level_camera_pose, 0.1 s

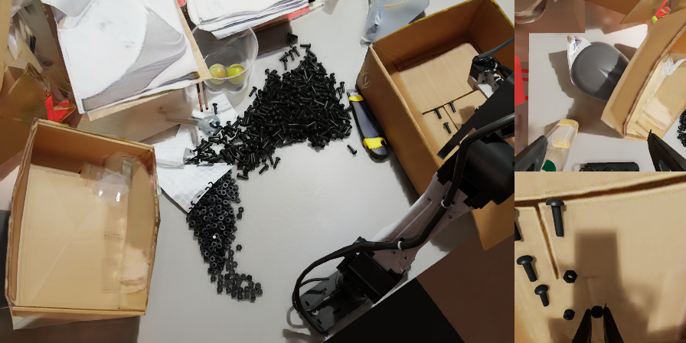R 431 891 402, -3 100 5, 94 1 34, 9. L -399 629 77, -22 90 37, 84 -2 54, 92. Camera 932, 0 94 34, 100 0 0
R608723351497600505594501534009 L400657269478590537584498554092

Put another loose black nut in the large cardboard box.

R608723351497600505594502534004
